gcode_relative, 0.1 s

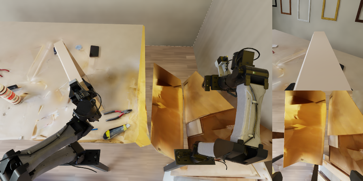R 275 -356 313, 44 2 -90, -2 -100 -3, 92. L 276 278 321, 85 52 6, 51 -85 12, 57. Camera -121 16 936, 51 -1 -86, -1 -100 1

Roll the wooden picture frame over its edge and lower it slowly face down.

T1 G91 G1 X0.0 Y0.0 Z0.0 A0.0 B0.0 C0.0 S92.0
T2 G91 G1 X0.0 Y0.0 Z0.0 A0.6 B0.3 C-0.7 S15.6
